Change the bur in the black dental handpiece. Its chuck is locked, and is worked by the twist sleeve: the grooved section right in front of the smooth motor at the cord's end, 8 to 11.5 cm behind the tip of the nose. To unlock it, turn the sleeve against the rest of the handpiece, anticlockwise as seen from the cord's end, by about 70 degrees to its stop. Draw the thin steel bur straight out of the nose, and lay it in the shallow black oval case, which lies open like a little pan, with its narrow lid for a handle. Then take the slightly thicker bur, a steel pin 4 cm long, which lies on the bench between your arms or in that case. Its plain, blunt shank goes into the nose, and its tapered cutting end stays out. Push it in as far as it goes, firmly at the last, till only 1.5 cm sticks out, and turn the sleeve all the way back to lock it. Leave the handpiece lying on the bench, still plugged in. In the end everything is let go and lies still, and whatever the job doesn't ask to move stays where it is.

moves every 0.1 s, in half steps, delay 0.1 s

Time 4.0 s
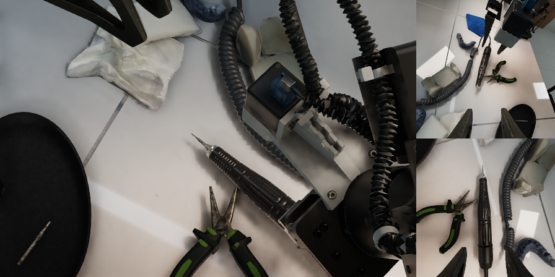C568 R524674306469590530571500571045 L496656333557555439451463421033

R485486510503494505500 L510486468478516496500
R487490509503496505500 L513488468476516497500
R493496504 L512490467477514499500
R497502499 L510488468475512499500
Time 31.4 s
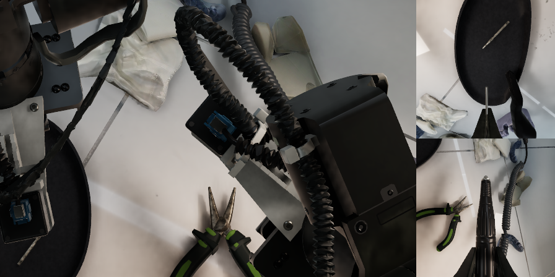C568 R521664305485585550565470570023 L470675323499600501402500479001

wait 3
L498514496
L500526496
L500534496
L505536497
L512528501503500492500
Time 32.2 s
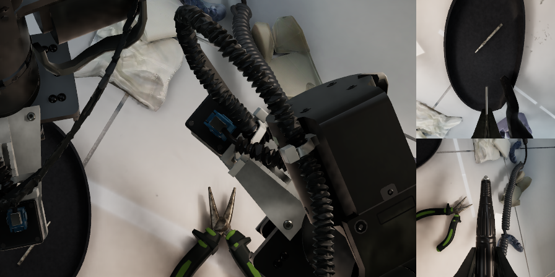C568 R521664305485585550565470570023 L468679322495600499402495480001

L515526503503498492500
L515524503503498492500
L515524503503498492500
L513526504503498492500
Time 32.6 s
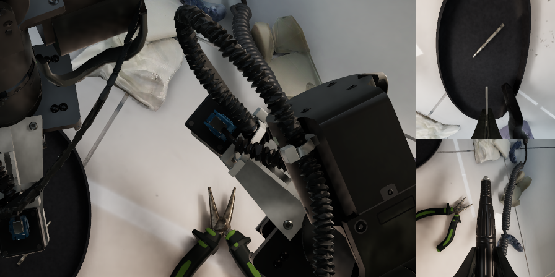C568 R521664305485585550565470570023 L468682322496600499402496480001

L513522502503498492500
L513516504503498494500
L513510504503498494500
L511508503502498495516
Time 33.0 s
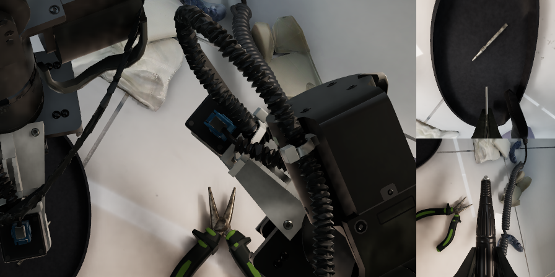C568 R521664305485585550565470570023 L469684321497600499402497480001

L511508503502498495516
L511508503502498495512
L508506503
L505504502
